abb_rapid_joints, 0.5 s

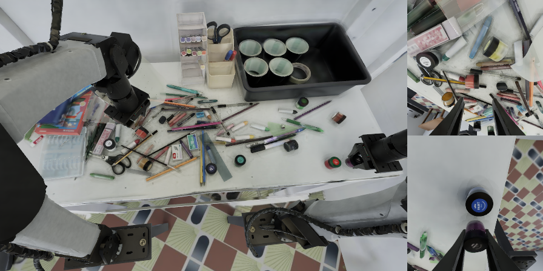R joints -59 99 62 -54 0 31, 150 -478 39, 0 1 -100, -100 1 0, 32. L joints -14 105 78 -64 0 -68, 322 151 77, -1 0 -100, 81 -59 -1, 46. Camera 47 -2 564, 39 -7 -92, -10 -99 3
T_ROB_R: MoveAbsJ [-58.7,98.7,61.7,-53.6,-0.4,31.3], vmax, fine, tool0;
T_ROB_R: g_MoveTo 32.3;
T_ROB_L: MoveAbsJ [-13.7,104.8,78.4,-64.3,0.0,-67.5], vmax, fine, tool0;
T_ROB_L: g_MoveTo 46.0;

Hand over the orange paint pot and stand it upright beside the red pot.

T_ROB_R: MoveAbsJ [-58.7,98.9,60.8,-52.3,-0.6,31.3], vmax, fine, tool0;
T_ROB_R: g_MoveTo 25.6;
T_ROB_L: MoveAbsJ [-13.5,104.1,75.2,-61.9,0.3,-68.1], vmax, fine, tool0;
T_ROB_L: g_MoveTo 56.4;
